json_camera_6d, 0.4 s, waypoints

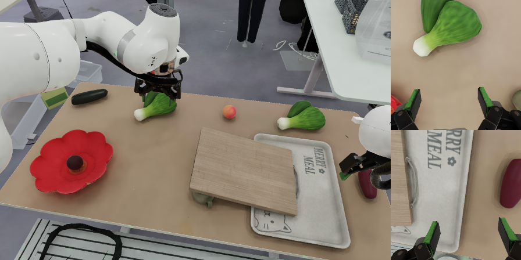R 459 134 729, -6 63 78, 100 1 7, 81. L -132 -96 888, -16 56 82, 99 14 10, 81. Camera 744, 0 -66 -75
{"right": {"position": [0.459, 0.134, 0.729], "rotation": [-0.036, -0.779, 0.626, 0.997, 0.011, 0.071], "gripper": 0.081}, "left": {"position": [-0.132, -0.096, 0.888], "rotation": [0.059, -0.820, 0.569, 0.985, 0.139, 0.099], "gripper": 0.081}}

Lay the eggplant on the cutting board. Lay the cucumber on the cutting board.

{"right": {"position": [0.542, 0.107, 0.747], "rotation": [0.214, -0.739, 0.639, 0.977, 0.165, -0.135], "gripper": 0.081}, "left": {"position": [-0.249, -0.126, 0.932], "rotation": [0.480, -0.709, 0.517, 0.872, 0.451, -0.191], "gripper": 0.081}}
